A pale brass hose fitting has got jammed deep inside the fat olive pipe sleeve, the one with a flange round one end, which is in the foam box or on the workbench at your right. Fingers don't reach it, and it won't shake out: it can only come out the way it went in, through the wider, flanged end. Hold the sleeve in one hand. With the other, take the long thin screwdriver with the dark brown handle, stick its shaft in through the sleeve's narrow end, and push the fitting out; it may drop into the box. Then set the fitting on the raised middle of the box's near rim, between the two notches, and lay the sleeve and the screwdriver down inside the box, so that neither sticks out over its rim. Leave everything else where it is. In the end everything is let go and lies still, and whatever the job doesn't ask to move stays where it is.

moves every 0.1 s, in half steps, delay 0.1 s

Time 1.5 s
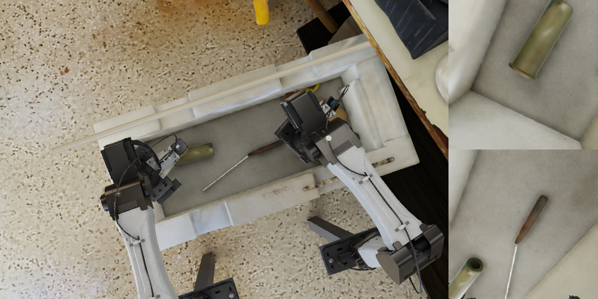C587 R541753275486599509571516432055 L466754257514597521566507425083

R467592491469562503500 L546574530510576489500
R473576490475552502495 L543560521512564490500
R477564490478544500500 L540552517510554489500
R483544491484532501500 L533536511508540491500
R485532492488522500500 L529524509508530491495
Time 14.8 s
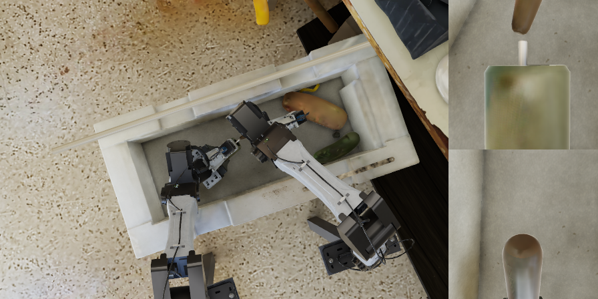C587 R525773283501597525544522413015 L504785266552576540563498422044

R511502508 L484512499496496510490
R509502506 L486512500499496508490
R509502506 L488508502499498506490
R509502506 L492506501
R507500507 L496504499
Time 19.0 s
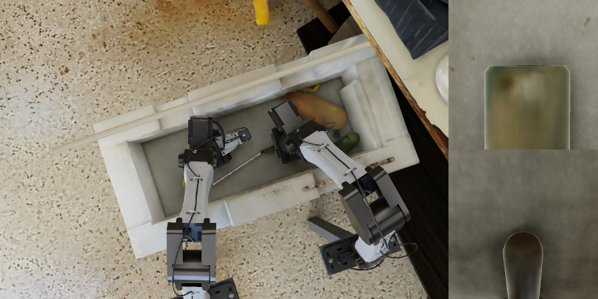C587 R541798273488599497531501405015 L503798273526594520543508410044

R489500492
R494500497
hold
hold
hold
R500500500500500498523 L500500500500500500527
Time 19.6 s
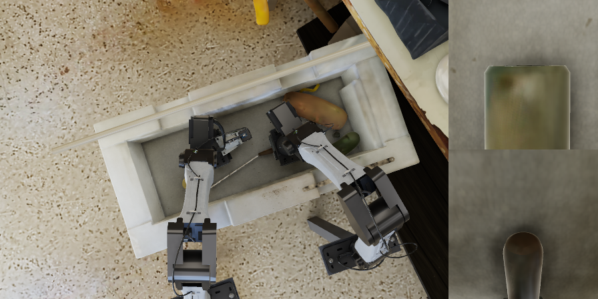C587 R540798272485599495531500405015 L503798273526594521543508410044

R500500502500500498523 L500500500500500500527
R500500502500500500517 L500500500500500500522
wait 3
R502486502 L496488497
R502472502 L493476495496500499500
R499434506 L482442485494500497500
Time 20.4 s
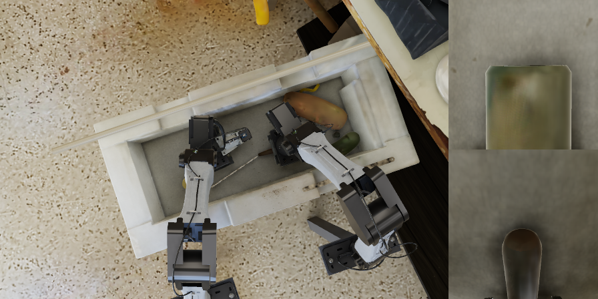C587 R540798271486599494531498405037 L503798273526595520542508410069

R494396513506500503500 L469410479492500497500
R485350530513500508500 L445386463495500493500
R479320539518500511500 L424368459504500490500
R487318557518500511500 L406388440504502488500
R497328570516500511500 L401416423502504488500
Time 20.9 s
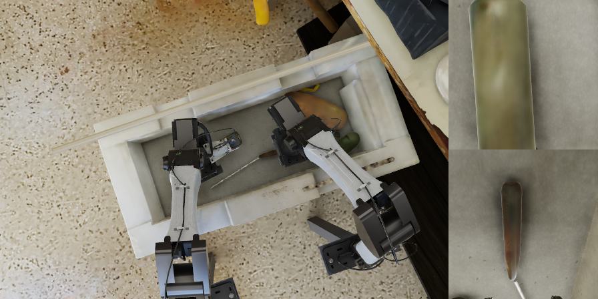C587 R541778269489599489531492405037 L493784264527596509543497410069

R507356584515498508500 L409444412498506489500
R517380594513498508500 L420462406494508489500
R519418584509496506500 L442470420495508491500
R517446570506496503500 L454472432499508492500
R512464549506496503500 L474476449501508492500
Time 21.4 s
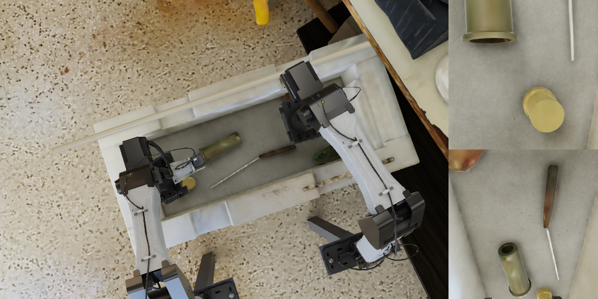C587 R542752284486599493530498405037 L474775249531595505543490410069

R510468538506496503500 L484478459501506494500
R509478522504496503500 L497484469501504494500
R507486517504496503500 L504484476
R508490511 L506484479
R509490510 L507484479
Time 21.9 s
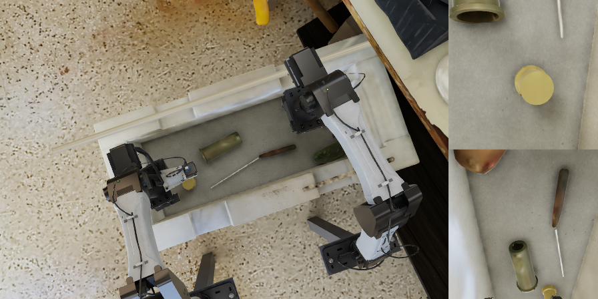C587 R542749288486599494531499405037 L470774246532595504540490409069

R509490510 L507484479501498494500
R509490510 L507484479501496494500
R507492509 L504486487
R503494505 L503494492
L503500494
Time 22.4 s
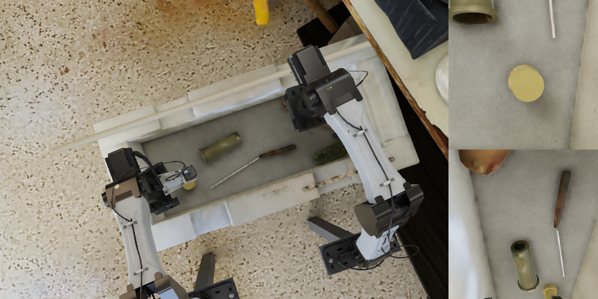C587 R543748289485599495532500405037 L470772244533594505541490409069

L503502496
hold
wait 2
L502506500500504502500
L504512501502508502500
L510528502508522503500
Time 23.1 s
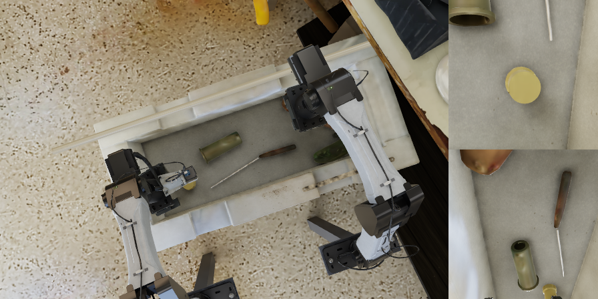C587 R543748289485599495532500405037 L471773243534594504540489409069

L515542505512532504500
L519550507515540507500
L525556508515546507500
L532572505507534505500
L532586505502522502500
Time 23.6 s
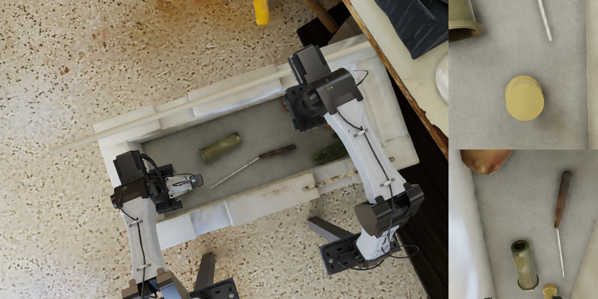C587 R543748289485599495532500405037 L473779244533594508523500403069

L531590499494512501500
L529586495492506501500
L523564496494504501500
L517548495492502501500
L511536496492500501500
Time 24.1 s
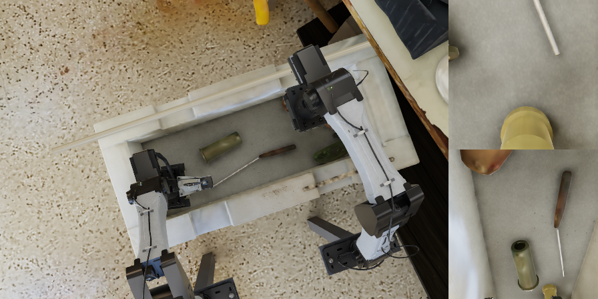C587 R543748289485599495532500405037 L478791245533594507516502401069

L507530497494498501500
L507526497494498501500
L507524497494498501500
L507524497494498501500
L507524497494498501500
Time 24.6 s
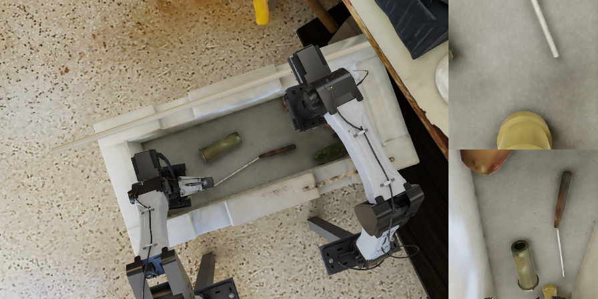C587 R543748289485599495532500405037 L478793245533594507515502401069

L505520495494498501500
L501512496
L498506500
hold
hold
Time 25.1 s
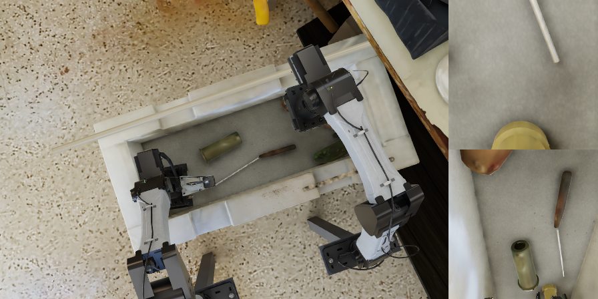C587 R543748289485599495532500405037 L479795244532594505517500401069

hold
hold
hold
L500500500500502500460
L500500502500502500460
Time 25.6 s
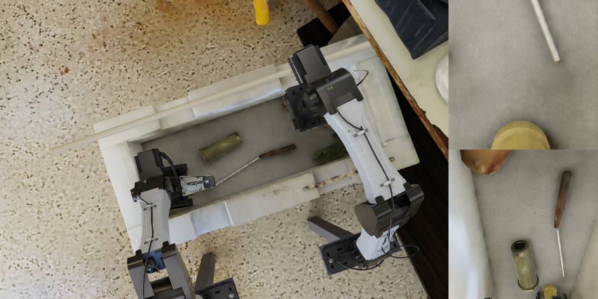C587 R543748289485599495532500405037 L479795244532595505517499401059

L500498502500502500460
L500498500500502498466
L500498502500500498466
L500498502500500500466
L502484502
